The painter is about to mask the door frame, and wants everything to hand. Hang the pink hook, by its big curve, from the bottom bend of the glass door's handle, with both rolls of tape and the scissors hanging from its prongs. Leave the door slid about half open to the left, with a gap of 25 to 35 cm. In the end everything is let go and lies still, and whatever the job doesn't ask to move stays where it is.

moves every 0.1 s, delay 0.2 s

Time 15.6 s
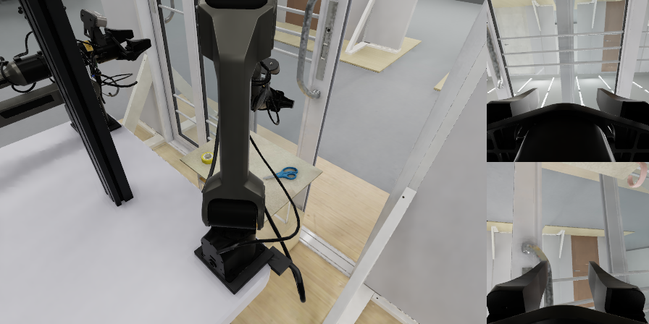C541 R519611441531551580408496538044 L427576469570499572429496570086

R474536526496504501500
R473536526497503501500
R479530519496502500500
R478531516496502500495
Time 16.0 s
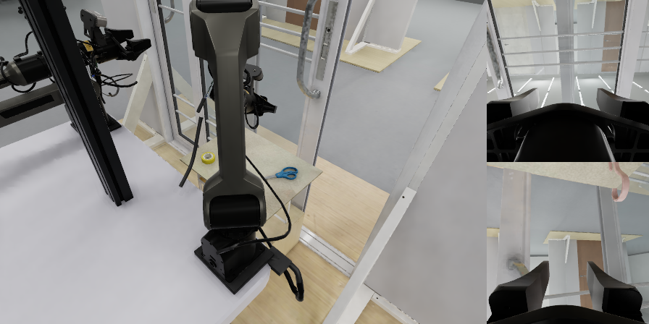C541 R510619450535552578410496544043 L427576469570499572429496570086

R475534515495502500495
R472537515495502500500
R475533511495501500500
R477530507496500500500
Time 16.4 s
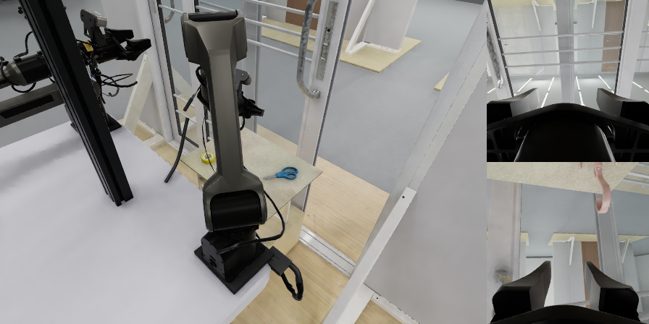C541 R503626456539553575412496548039 L427576469570499572429496570086

R479528505496500500500
R482526504496500500500
R484524503496499500500
R486522502496498499500
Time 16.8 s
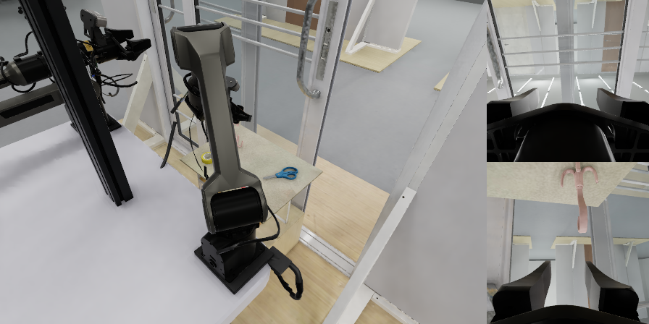C541 R496632458541554573414496551039 L427576469570499572429496570086

R488519501496498499500
R488518501496498499500
R489517501496498500500
R489517501497497500500
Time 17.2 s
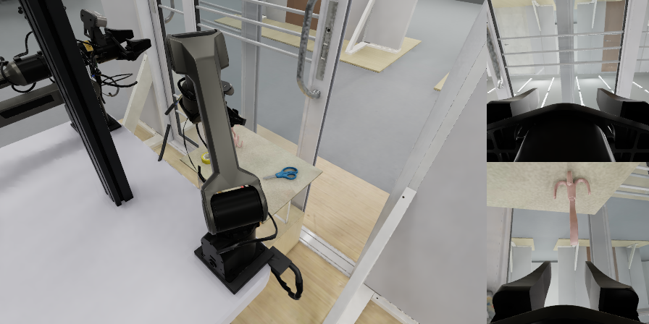C541 R493636458542555572415497552039 L427576469570499572429496570086

R489516501497497500500
R491515501497497500500
R493513501497497500500
R494511500497497499500
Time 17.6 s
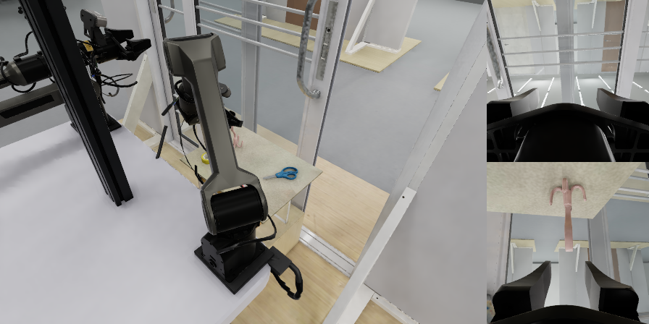C541 R491638459543556571415497553039 L427576469570499572429496570086

R495510500497496499500
R495510500497496499500
R495510500498496500500
R495509500498496500500
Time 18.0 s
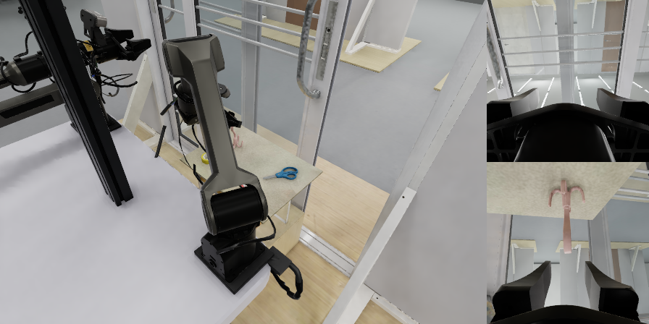C541 R491638459543556571415498553039 L427576469570499572429496570086

R496506500498497500500
R497504500
R498502500
hold
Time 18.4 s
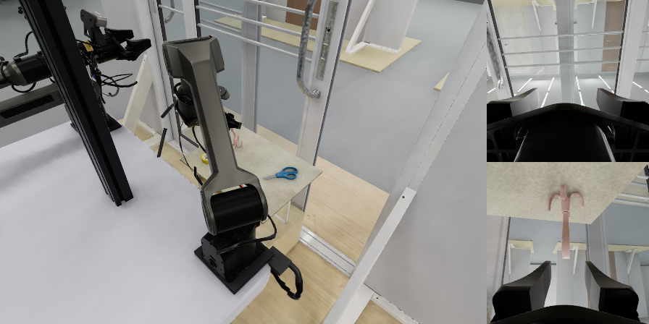C541 R490640459542557571414499551039 L427576469570499572429496570086

hold
hold
hold
R502507502
R504513503
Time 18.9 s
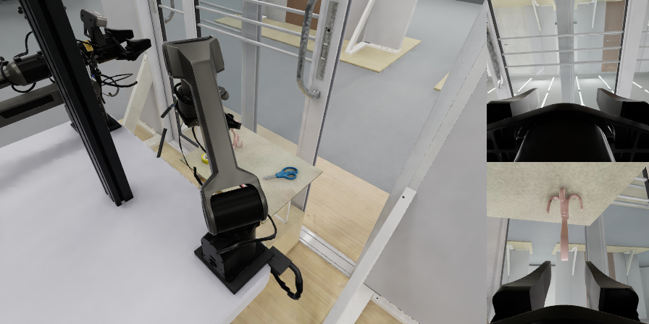C541 R490640459541557571414499550039 L427576469570499572429496570086

R505513503
R507510506
R507506508
R507504509
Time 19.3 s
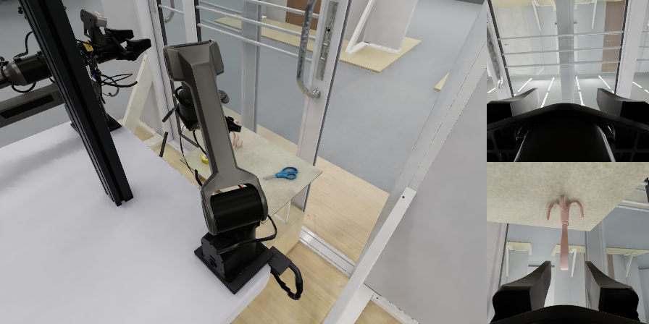C541 R490645460541558571413500550039 L427576469570499572429496570086

R506502506
R505502505
R506502506
R506502507501501500500
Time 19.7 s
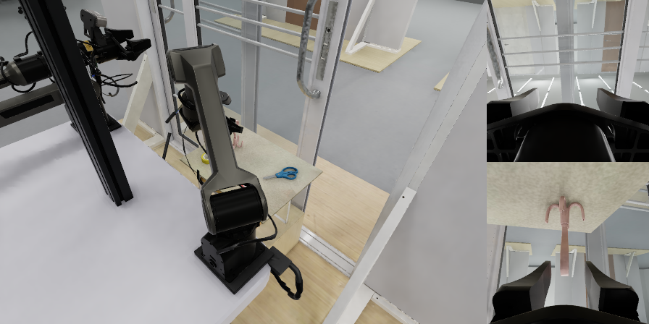C541 R492646462541558571413500550039 L427576469570499572429496570086

R507502507
R505501505
R504499503
R503498501
